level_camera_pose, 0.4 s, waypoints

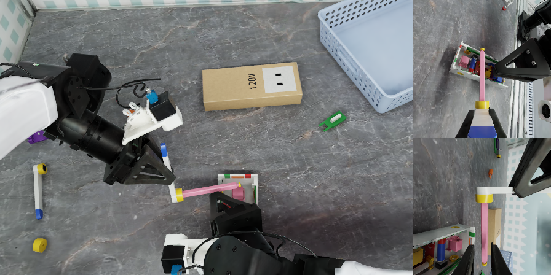R -35 602 199, -41 46 79, -4 -87 49, 19. L -119 570 244, 72 65 -23, 16 -48 -86, 16. Camera 713, -8 88 47, 100 9 0
R491651300459546579496413549019 L470643311572565477516452414016

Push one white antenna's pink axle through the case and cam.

R493649298459546579496413549020 L470643311572565477516452414009
